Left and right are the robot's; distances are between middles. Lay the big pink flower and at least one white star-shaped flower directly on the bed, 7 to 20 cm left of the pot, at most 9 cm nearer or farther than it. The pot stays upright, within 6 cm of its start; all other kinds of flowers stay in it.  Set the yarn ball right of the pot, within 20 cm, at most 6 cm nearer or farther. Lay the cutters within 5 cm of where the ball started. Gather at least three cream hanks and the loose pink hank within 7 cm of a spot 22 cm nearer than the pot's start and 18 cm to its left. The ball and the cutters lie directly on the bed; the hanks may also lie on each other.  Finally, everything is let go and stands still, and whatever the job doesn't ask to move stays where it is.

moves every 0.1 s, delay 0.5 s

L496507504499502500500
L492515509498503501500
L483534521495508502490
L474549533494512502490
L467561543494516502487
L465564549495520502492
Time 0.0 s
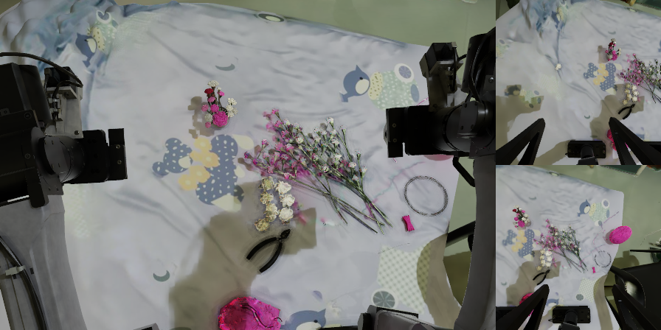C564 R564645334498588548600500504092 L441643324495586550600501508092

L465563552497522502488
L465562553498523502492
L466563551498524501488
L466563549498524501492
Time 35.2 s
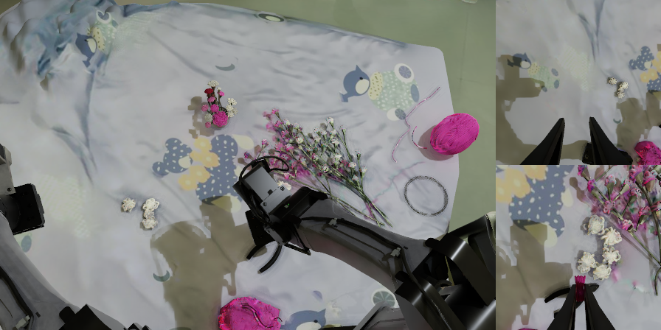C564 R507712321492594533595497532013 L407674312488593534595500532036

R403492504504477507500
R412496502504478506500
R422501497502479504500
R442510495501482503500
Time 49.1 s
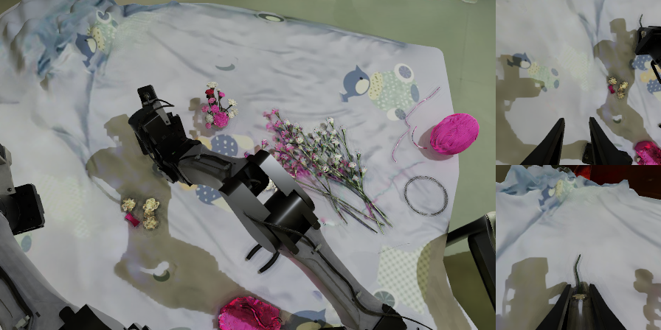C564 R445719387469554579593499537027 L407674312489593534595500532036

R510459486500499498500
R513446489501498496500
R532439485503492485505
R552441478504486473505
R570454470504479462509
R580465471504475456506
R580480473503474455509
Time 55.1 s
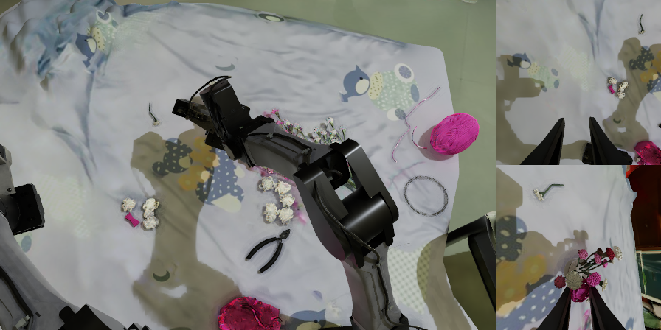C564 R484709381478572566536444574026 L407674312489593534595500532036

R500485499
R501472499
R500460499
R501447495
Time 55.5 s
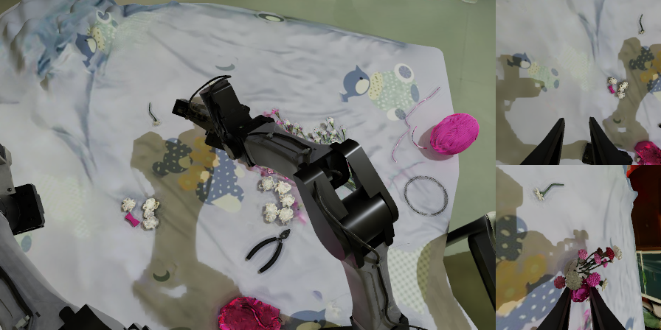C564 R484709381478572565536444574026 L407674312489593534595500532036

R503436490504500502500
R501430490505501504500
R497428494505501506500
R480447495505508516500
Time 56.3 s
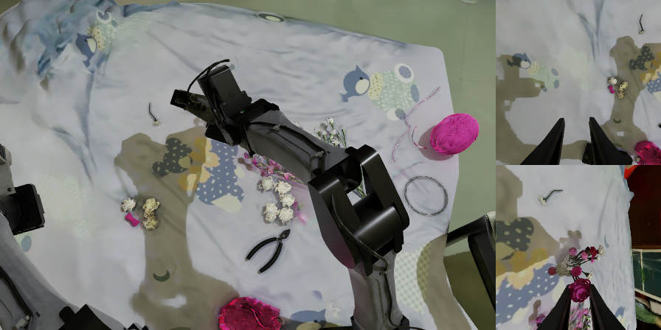C564 R485697379480576562535446577026 L407674312489593534595500532036

R438540495496524549500
R457541500498519539500
R470533504501514531500
R482521505505509522500
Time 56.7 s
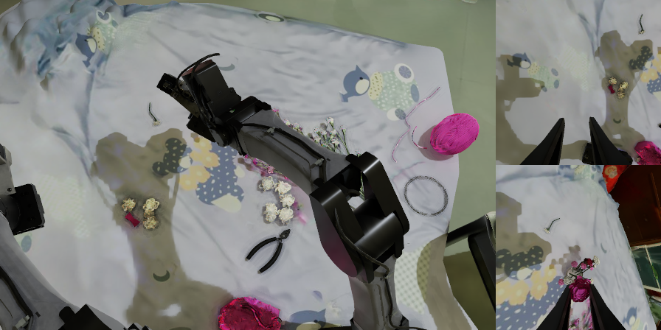C564 R475690376472571565556457571026 L407674312489593534595500532036

R488516505506505516500
R495511500506503511500
R501513496505501507500
R503514493504500503500
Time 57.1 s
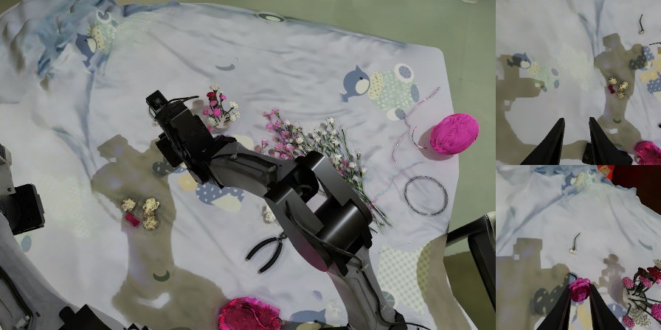C564 R458708371461564566580489558026 L407674312489593534595500532036

R503515494
R503514494501500500518
R503514493500500499518
R503511493500500499511
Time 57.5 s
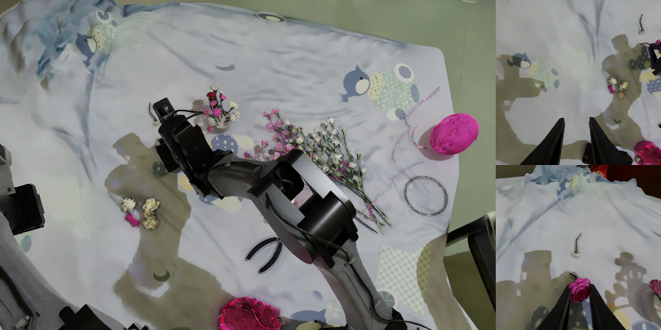C564 R456714373457557570585500553026 L407674312489593534595500532036

R501504495
R501502495
R501502496
R500500497
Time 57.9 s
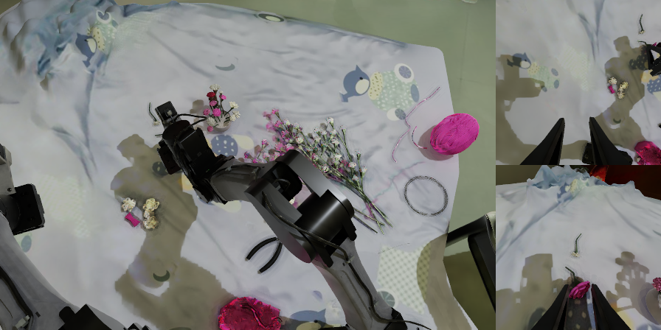C564 R456716373456554571585501552038 L407674312489593534595500532036

R498496499
R497494500503500502500
R498495501
R500497501
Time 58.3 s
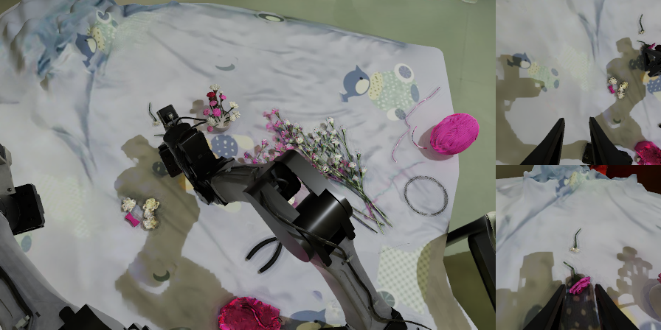C564 R457718372456556571585500552044 L407674312489593534595500532036

R501497501
R501499501
hold
hold
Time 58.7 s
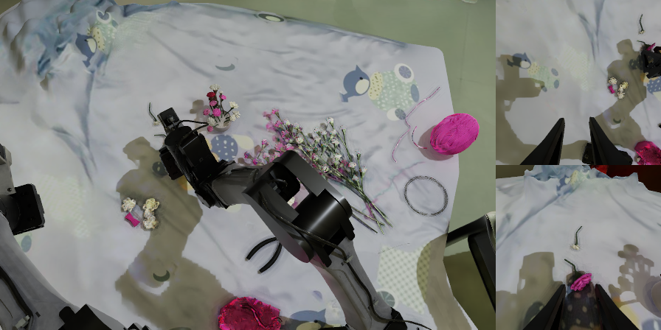C564 R457719371456555571585500553044 L407674312489593534595500532036

hold
R502492497
R504485494
R507475489
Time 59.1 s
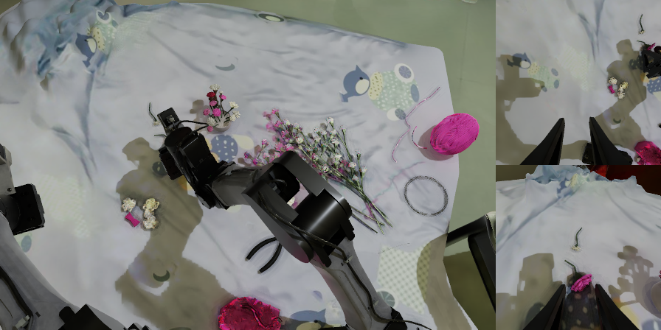C564 R457718371456554572585500552044 L407674312489593534595500532036

R507461487
R507449490501500502500
R507447494500501502500
R529453495495506502500
R551460494489510502500
R574470494484515504508
R587476497482518505508
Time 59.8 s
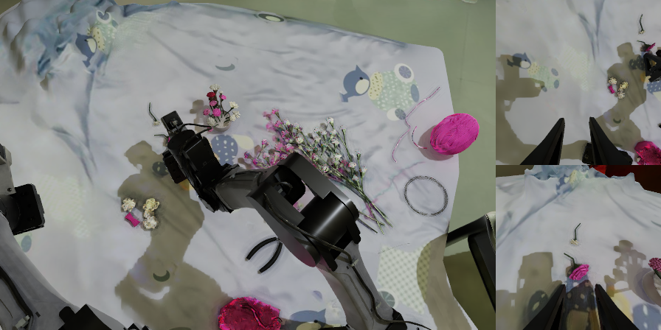C564 R459716368456555571585500552044 L407674312489593534595500532036

R590488494480519506509
R586497489479518507505
R583501485479518507507
R583501484480518508505
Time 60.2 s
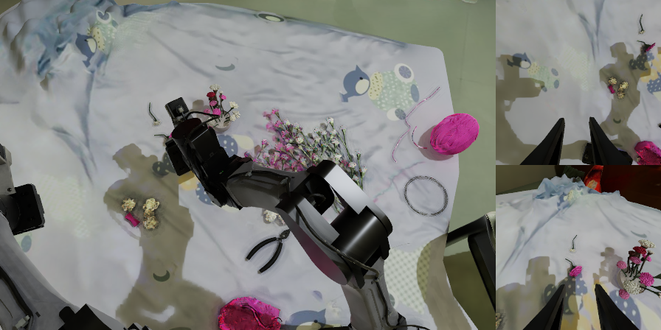C564 R466702367458555572588503548046 L407674312489593534595500532036

R582499484482519508508
R581498483483519508505
R580498482484519508507
R579499482484519508505
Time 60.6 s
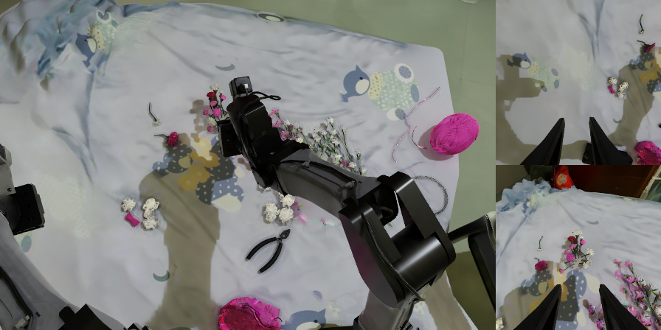C564 R496696370473563572596513525057 L407674312489593534595500532036

R579499481485520507507
R577498482486520507505
R575492485489521507507
R575485490492521507505
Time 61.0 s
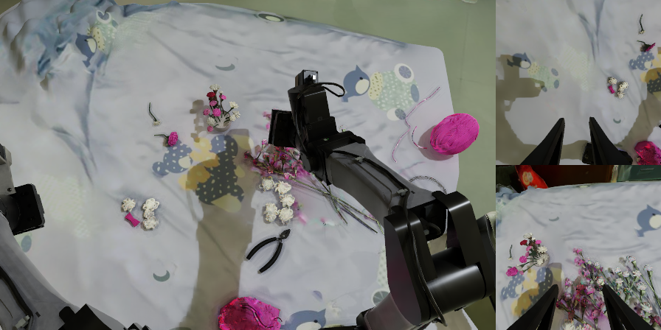C564 R525695370486572568598521499066 L407674312489593534595500532036

R575483493495521507507
R576488492494522507505
R574496491494522506507
R573501491493522507505
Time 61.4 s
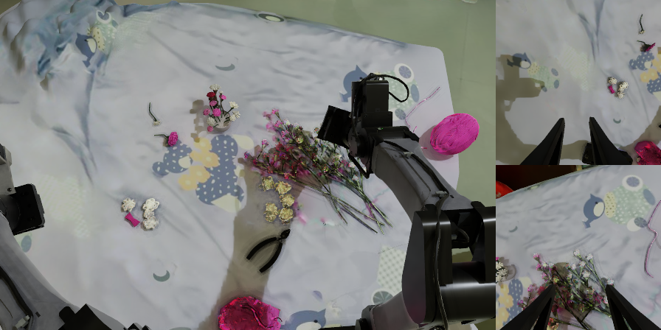C564 R553698367500580560593522471074 L407674312489593534595500532036

R566503491494520506507
R561502493496519505505
R548505494497515504500
R539509494497512504500
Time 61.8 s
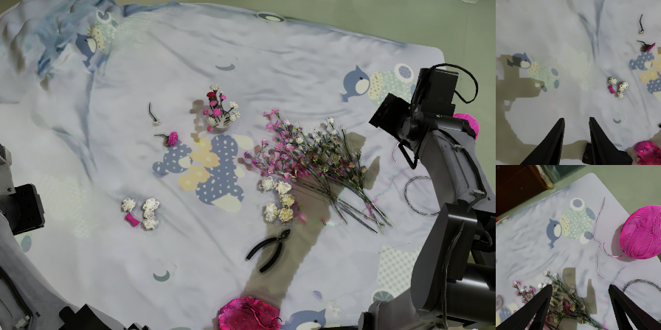C564 R581693367513581556581524447083 L407674312489593534595500532036

R524510495497508503500
R515509496498506503500
R508503499499503502500
R506499500
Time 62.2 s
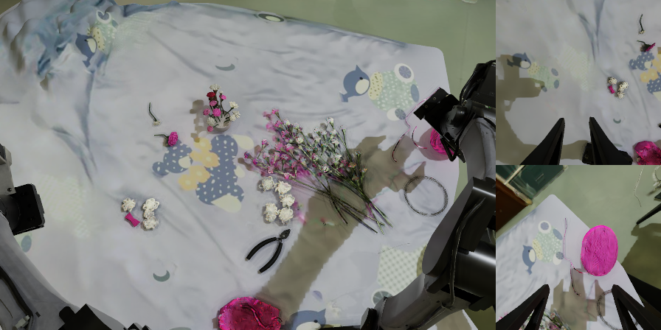C564 R604694367523583550566524429091 L407674312489593534595500532036

R506498500
R506497500
R506497500
R505497500
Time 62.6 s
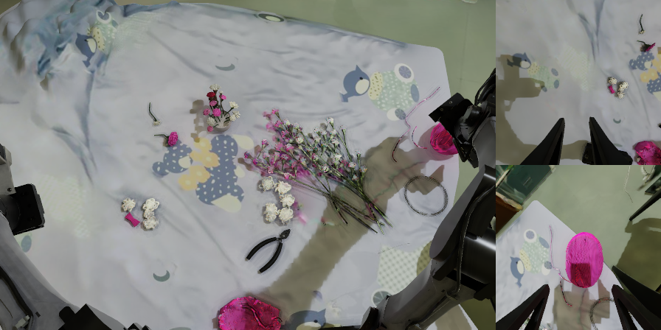C564 R611699365524585546560524424091 L407674312489593534595500532036

R502497500
hold
R498501498
R497503497
R497503497
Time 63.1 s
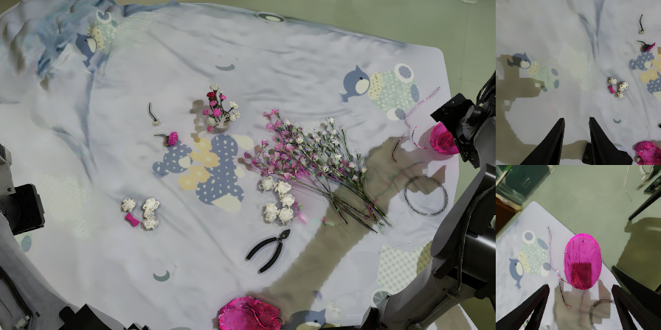C564 R612699365525585546559524423091 L407674312489593534595500532036

R498502499
hold
hold
hold
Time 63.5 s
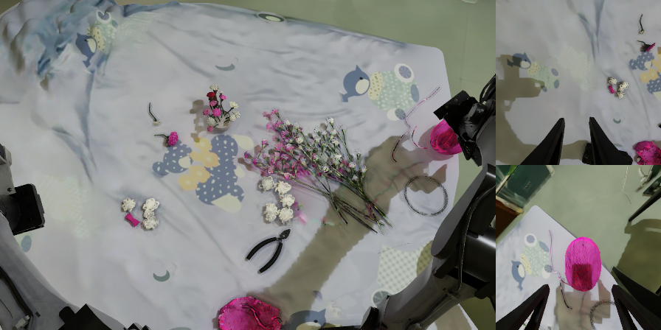C564 R613697366526585547559525423091 L407674312489593534595500532036

hold
hold
R503505504
R505510507500499499500
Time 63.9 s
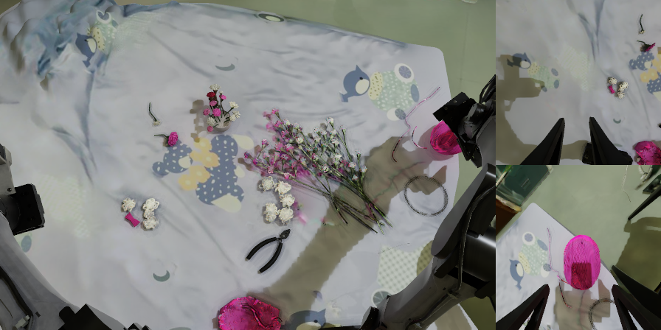C564 R613698365525586545558524423091 L407674312489593534595500532036

R509520513500498498500
R513525518501496497500
R515524521502496496500
R514520521503496495500
R512515520505497495500
R511512519505497495500
R509507516505497495500
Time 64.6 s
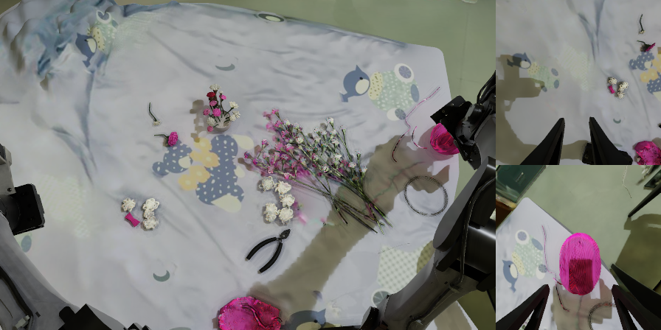C564 R613704366523588542558522422091 L407674312489593534595500532036

R507503514504497496500
R506499512504497496500
R505498511504497496500
R504498509503497496495
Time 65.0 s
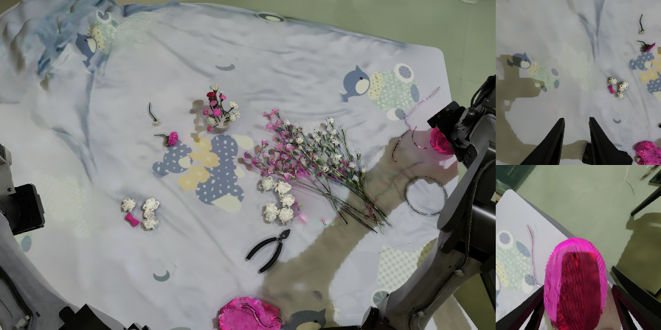C564 R616713369523588541559521422091 L407674312489593534595500532036

R504498508503497496495
R503498507503497497494
R503498507502497497494
R503498506502497497494
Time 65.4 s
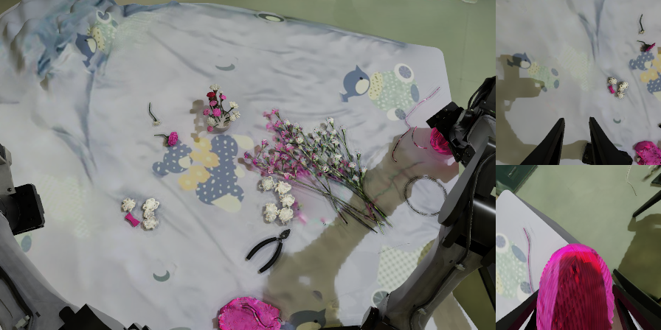C564 R617716371524588542559522422091 L407674312489593534595500532036

R502499505502498497494
R501499504501498498494
R500500502501499499494
R499500501500499500494
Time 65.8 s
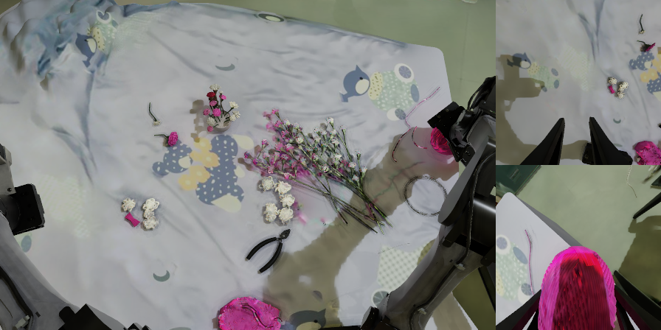C564 R618716372524587543559522422084 L407674312489593534595500532036

R499500500500500500494
R499500500500500500494
R499500500500500500494
R499500500500500500494
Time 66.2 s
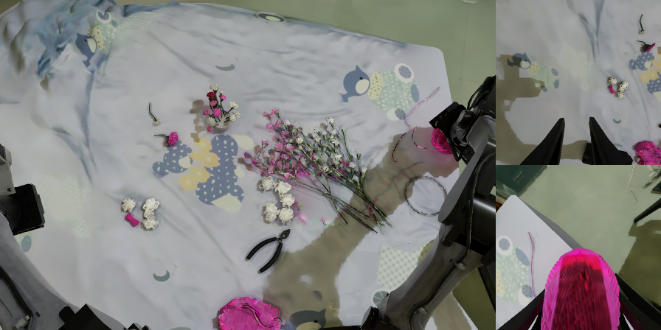C564 R618716373525586545561522424076 L407674312489593534595500532036

R499500499500500500495
R499492499500500500495
R499483499500500500507
R489467502498496500500
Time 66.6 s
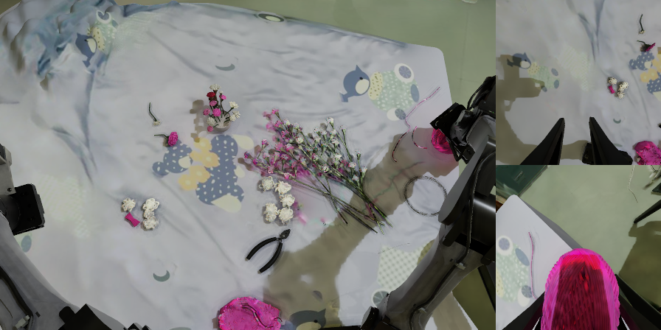C564 R618716373525586545561522424070 L407674312489593534595500532036

R479450505497491501500
R455444513495480501500
R431445518493469501500
R413456518492461502500
R406467515491458503500
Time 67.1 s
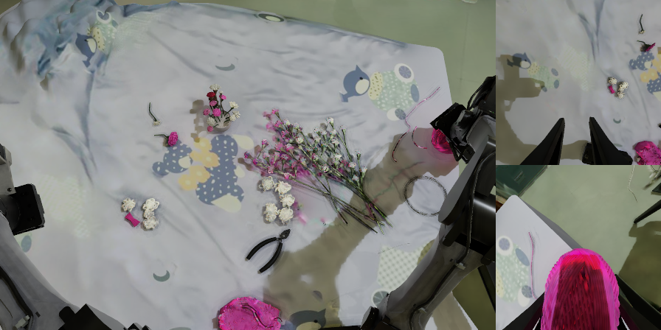C564 R618715373525586545561522424070 L407674312489593534595500532036

R407476511492457503500
R410481510494456503500
R411488512496456503500
R410497512496455504500
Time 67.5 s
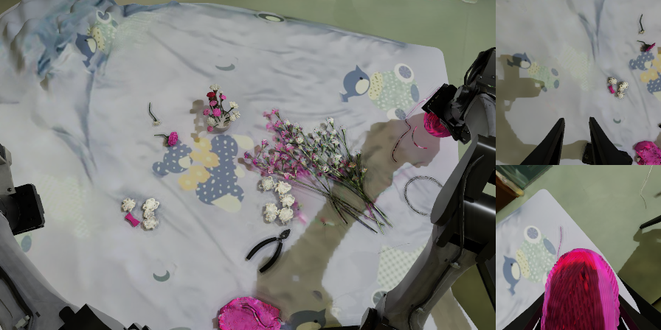C564 R607704381517587546575518437070 L407674312489593534595500532036

R410505512497455504500
R410507511499455505500
R418511509500459505500
R425513507502462505500
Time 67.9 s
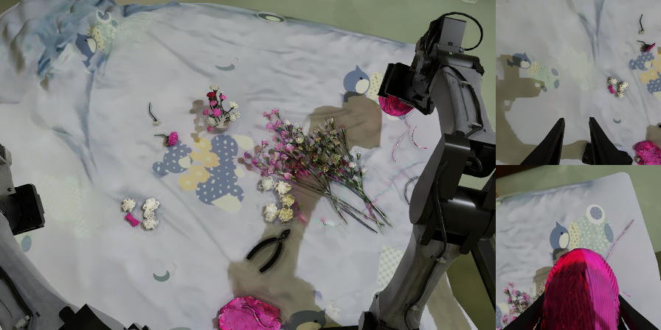C564 R578695389497588547595517475070 L407674312489593534595500532036

R438522504501468505500
R447530502500473505500
R463533499498481504500
R476533498497487504500
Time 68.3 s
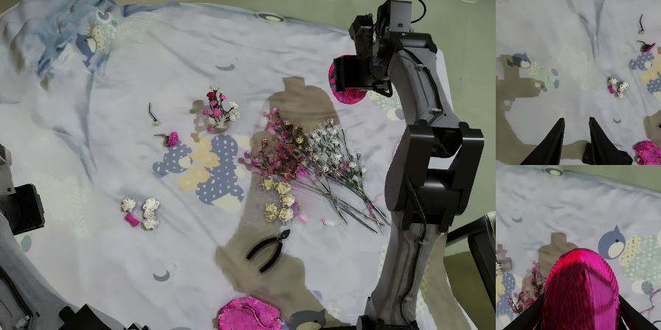C564 R551696397476588542597518519070 L407674312489593534595500532036

R486525499499492503500
R491518501500495503500
R492511500501497503500
R493509497500497503500
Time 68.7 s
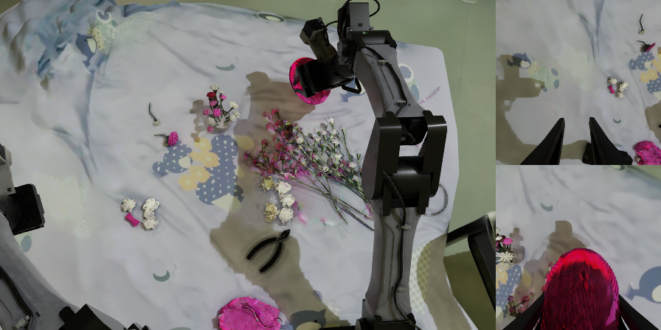C564 R534703400463586535587519546070 L407674312489593534595500532036

R493509494498498503522
R493508492497498503522
R493507491496498503513
R493508490495498503500
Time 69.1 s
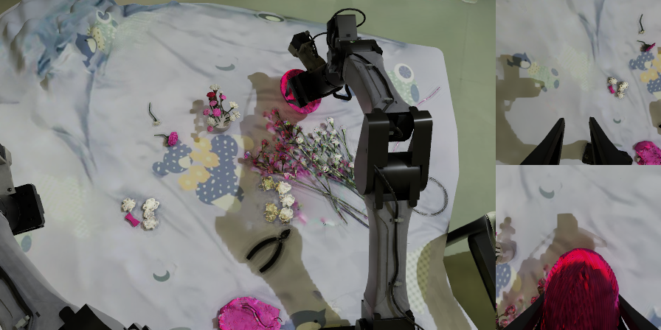C564 R530713400459586530582520553070 L407674312489593534595500532036

R493508490495498503500
R495509490495498502500
R496509490495499501500
R497508491496499501500
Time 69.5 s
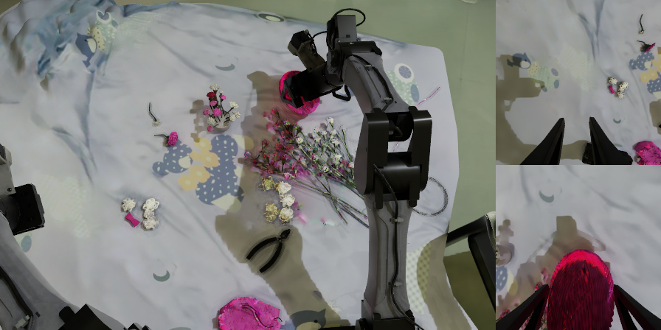C564 R529713402459585532582519555091 L407674312489593534595500532036

R498505492496500500500
R499502495
R499500498
hold
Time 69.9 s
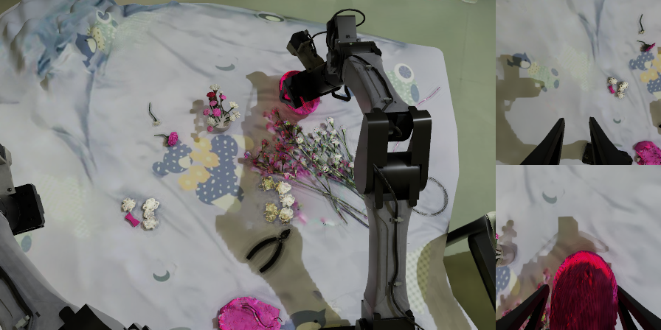C564 R528713402457585531581521555091 L407674312489593534595500532036

hold
R501498502
R501497503
R501497503
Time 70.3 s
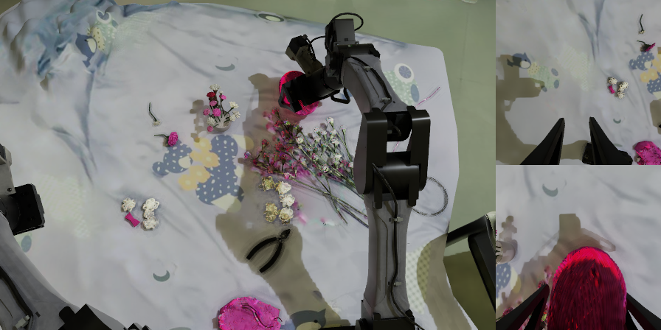C564 R528715400456585529580523555091 L407674312489593534595500532036

R501497503
R501497503
R501497503
R501497503
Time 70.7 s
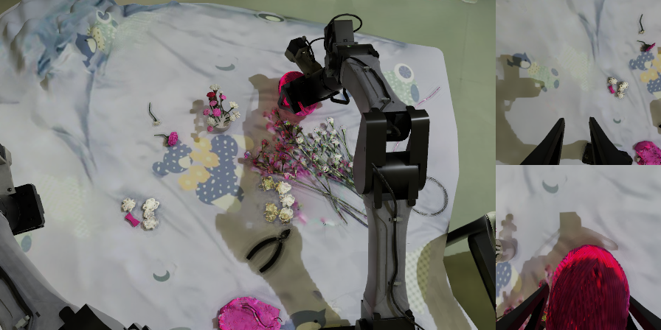C564 R528716399456586527580524555091 L407674312489593534595500532036

R502489502
R503482501
R505467499
R507454497
R507450493501502500500
R506450488502503500500
R499460466498510499500
R494463449495518497500
R488472433493526495496
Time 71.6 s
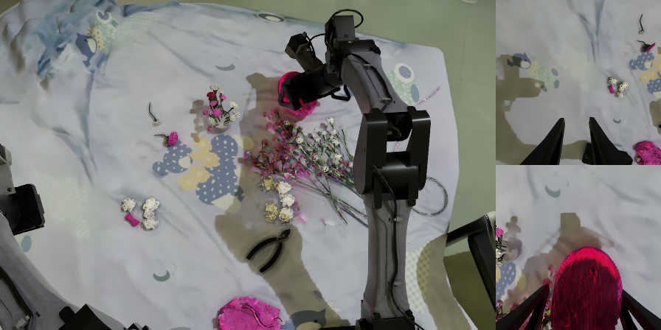C564 R528712399456586527580524555091 L407674312489593534595500532036

R482479433494531493500
R483489433495535492494
R488495435495539491500
R492499436497542490500
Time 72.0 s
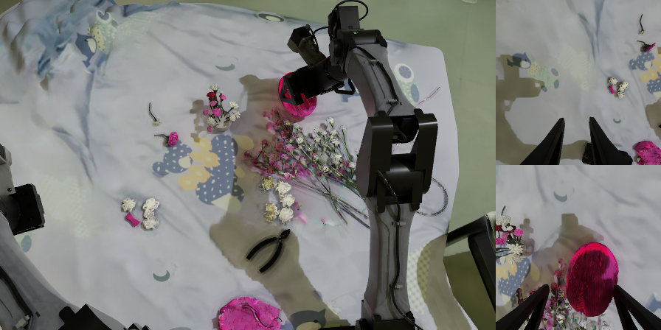C564 R528705393458587524582526550091 L407674312489593534595500532036

R492499436498543490500
R492499435500544490495
R493500434501545490495
R495502434502546489495
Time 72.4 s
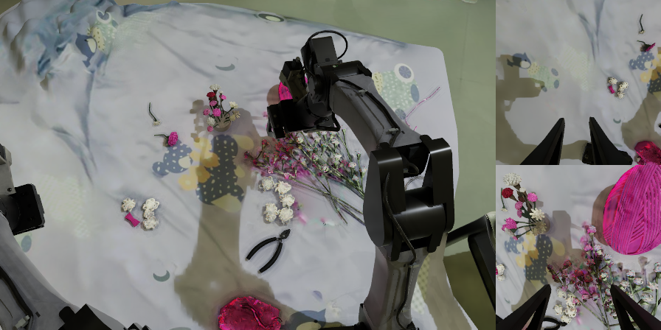C564 R521702369468593519592526530086 L407674312489593534595500532036

R497504432502546489500
R502504435503544489500
R507504438504542488500
R512502451505537489500
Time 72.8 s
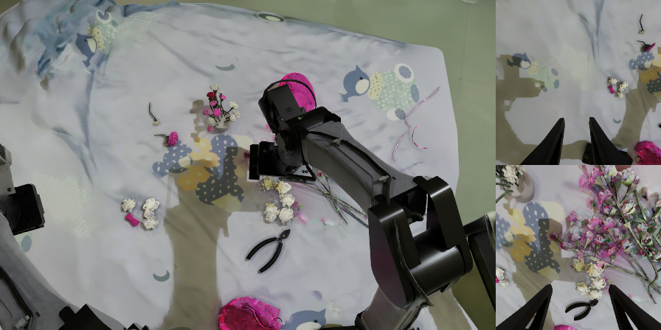C564 R512705341486598517599515493082 L407674312489593534595500532036

R515500461505532490500
R519500473505526491500
R521501480504520491500
R522501488504514492500
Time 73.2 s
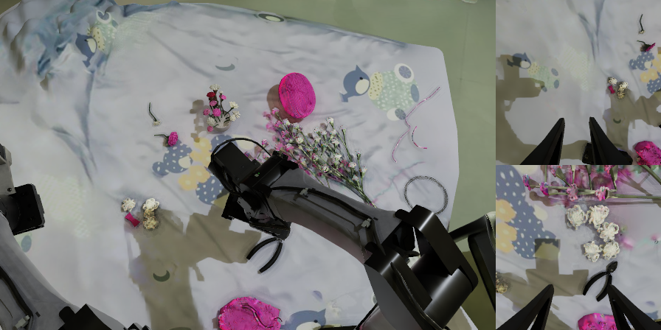C564 R504708319501599517592506461078 L407674312489593534595500532036

R523501493503509492500
R523501497503506492500
R523501497502504492500
R522501497502502492500
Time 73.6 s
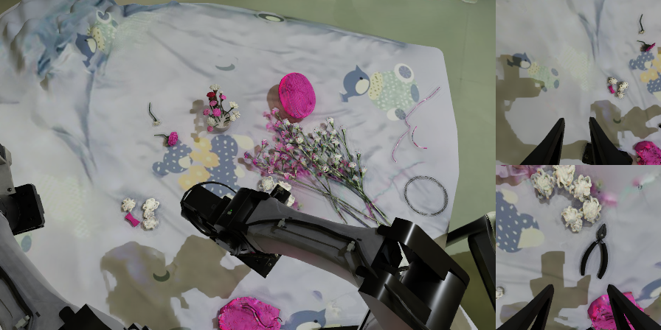C564 R501708306509598517579504439078 L407674312489593534595500532036

R522501497502502492500
R518500498502501493500
R511497499502501496500
R505496500
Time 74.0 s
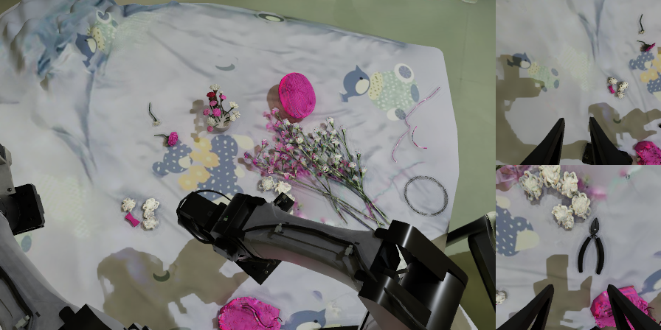C564 R501708305510598517574504433078 L407674312489593534595500532036

R502496500
R500497500
hold
hold
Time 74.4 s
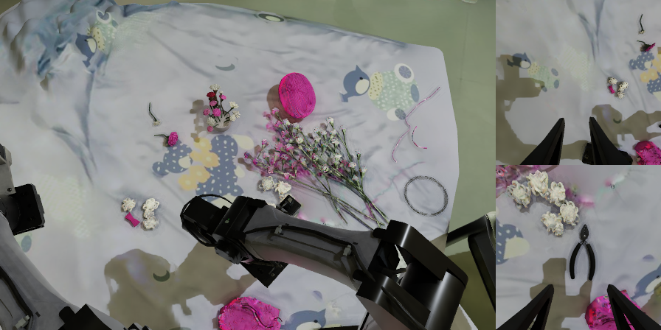C564 R506710304517597518573500431078 L407674312489593534595500532036

hold
hold
R501507501
R503514503
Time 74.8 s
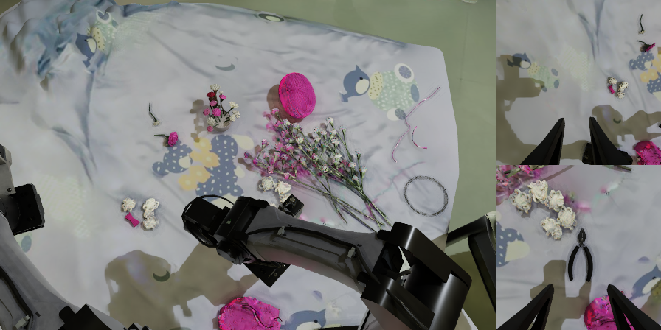C564 R507709304518596519572500431078 L407674312489593534595500532036

R505523506
R501528511
R498529514501499503500
R495529514501498503500
R493524512501498503500
R493518510501498503500
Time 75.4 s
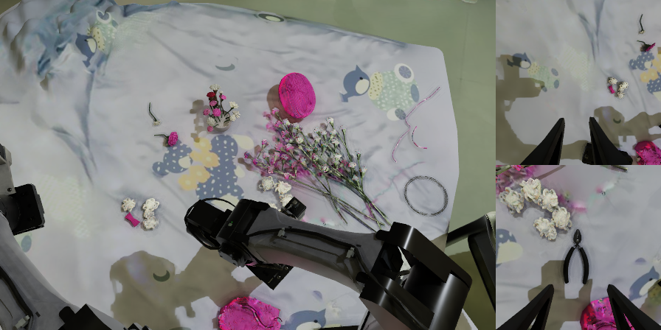C564 R509711303520596518572498431078 L407674312489593534595500532036

R493513510501498503500
R494511509
R496511507
R497511507
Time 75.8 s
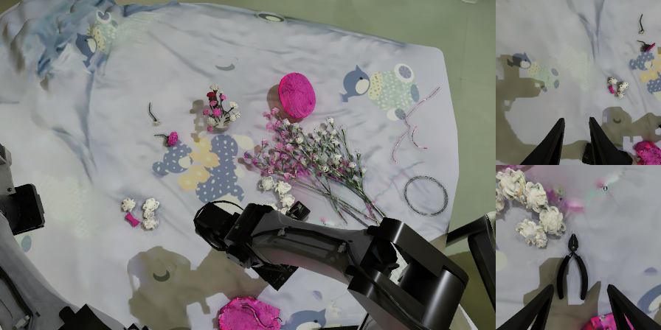C564 R511717304520596518572498430078 L407674312489593534595500532036

R498511506499499500495
R498510506499499500495
R497509505499499500492
R497509505499499500492
